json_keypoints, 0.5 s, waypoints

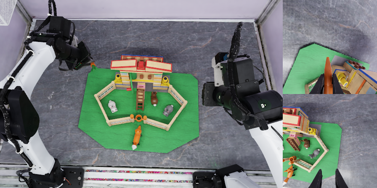R 270 -220 236, 51 16 -84, 8 -99 -14, 22. L 441 202 117, 27 -39 -88, 41 -78 47, 14. Camera -1 -28 863, 38 3 -93, 3 -100 -2
{"right": {"points": [209.0, -239.3, 337.7, 268.4, -198.8, 239.3, 271.9, -240.7, 233.4]}, "left": {"points": [408.1, 247.8, 222.8, 447.7, 188.4, 124.9, 433.8, 214.7, 109.0]}}

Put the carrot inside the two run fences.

{"right": {"points": [224.2, -110.9, 359.9, 291.5, -43.8, 283.2, 297.8, -86.0, 265.7]}, "left": {"points": [328.0, 236.2, 303.6, 375.3, 167.0, 217.2, 357.3, 168.1, 208.8]}}
